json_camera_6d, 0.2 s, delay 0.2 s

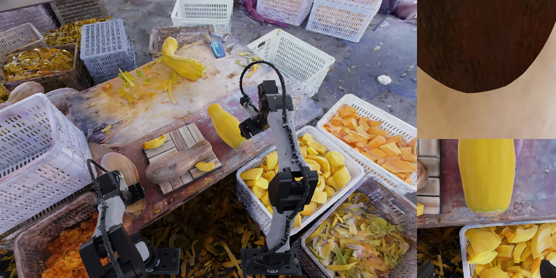R 174 -38 862, -14 27 95, 85 -45 25, 91. L -323 239 917, -5 16 99, 88 -46 12, 92. Camera 927, -3 -56 -83
{"right": {"position": [0.174, -0.038, 0.862], "rotation": [-0.500, -0.850, 0.164, 0.855, -0.454, 0.252], "gripper": 0.091}, "left": {"position": [-0.323, 0.239, 0.917], "rotation": [-0.473, -0.873, 0.120, 0.880, -0.461, 0.118], "gripper": 0.092}}

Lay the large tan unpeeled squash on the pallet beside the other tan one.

{"right": {"position": [0.174, -0.038, 0.862], "rotation": [-0.500, -0.851, 0.163, 0.855, -0.454, 0.250], "gripper": 0.091}, "left": {"position": [-0.325, 0.213, 0.880], "rotation": [-0.470, -0.854, 0.222, 0.882, -0.465, 0.075], "gripper": 0.055}}
